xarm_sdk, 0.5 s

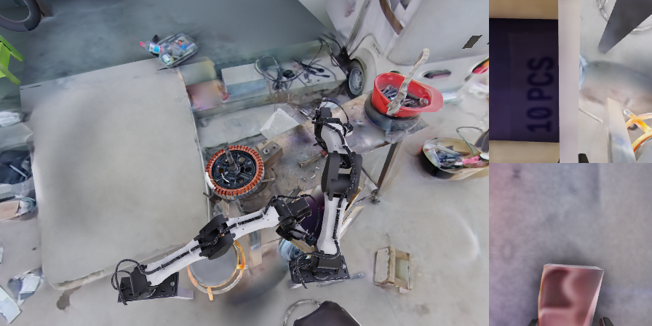R 481 -478 630, 12 -50 -86, -94 -34 7, 37. L 152 -259 500, -18 -33 -93, -70 70 -11, 6. Camera -96 -50 1529, 52 -3 -86, -9 -100 -2
right.set_servo_cartesian([480.8, -478.4, 630.3, 175.4, -30.5, -67.7])
right.set_gripper_position(333)
left.set_servo_cartesian([151.6, -258.7, 499.8, -173.1, -21.2, -137.6])
left.set_gripper_position(52)

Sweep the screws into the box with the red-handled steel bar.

right.set_servo_cartesian([525.1, -478.8, 625.3, 176.8, -34.0, -52.0])
right.set_gripper_position(305)
left.set_servo_cartesian([151.6, -258.8, 499.9, -173.0, -21.3, -137.7])
left.set_gripper_position(0)
